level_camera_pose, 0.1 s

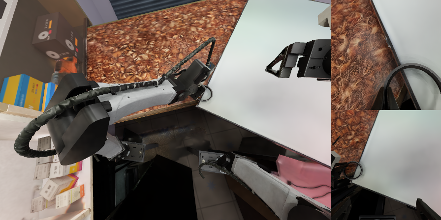R 301 253 178, 6 89 46, 99 0 -14, 93. L 123 477 262, 48 76 44, 66 2 -75, 6. Camera 567, -7 95 29, 100 7 0
R575563294506589546599500486093 L531619315548576544566502425006

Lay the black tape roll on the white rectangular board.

L541615314554572543562500421002
